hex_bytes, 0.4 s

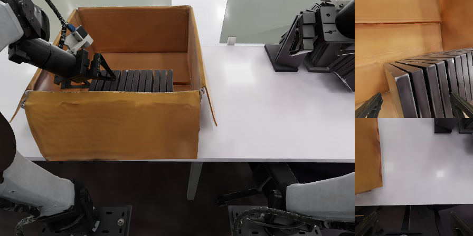R 290 242 362, 2 89 46, 100 -2 -1, 93. L -209 368 406, 49 81 34, 87 -45 -17, 93. Camera 555, 0 79 61, 100 0 0

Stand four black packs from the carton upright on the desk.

8008008008008008000007DB830872800800800000
